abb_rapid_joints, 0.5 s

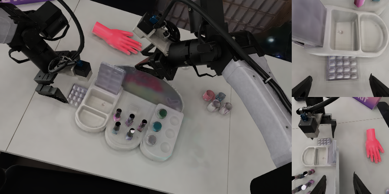R joints 34 128 125 -53 -30 -40, 408 -19 195, 11 70 -71, 99 -12 4, 42. L joints -23 117 80 -39 34 68, 353 147 50, -3 -59 -81, -100 8 -2, 92. Camera 8 -13 711, 50 -6 -86, 24 -95 21
T_ROB_R: MoveAbsJ [34.0,127.9,124.7,-53.0,-30.3,-40.0], vmax, fine, tool0;
T_ROB_R: g_MoveTo 41.6;
T_ROB_L: MoveAbsJ [-23.3,116.6,79.9,-39.3,34.0,67.6], vmax, fine, tool0;
T_ROB_L: g_MoveTo 91.8;

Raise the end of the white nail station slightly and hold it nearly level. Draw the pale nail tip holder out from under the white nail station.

T_ROB_R: MoveAbsJ [35.2,129.1,119.8,-48.5,-29.1,-37.9], vmax, fine, tool0;
T_ROB_R: g_MoveTo 35.4;
T_ROB_L: MoveAbsJ [-24.5,118.9,77.5,-34.8,32.9,64.5], vmax, fine, tool0;
